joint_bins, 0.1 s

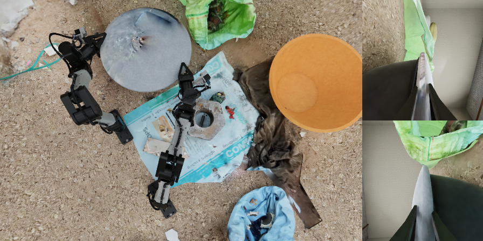R joints 42 131 100 28 -25 89, 442 266 232, 39 92 -4, -3 -3 -100, 23. L joints 82 90 47 33 66 -82, 205 586 233, 96 27 -7, 6 4 100, 19. Camera 243 -34 1121, 6 10 -99, 85 -53 0

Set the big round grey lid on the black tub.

128 129 125 125 128 131 0 128 129 127 123 129 127 0
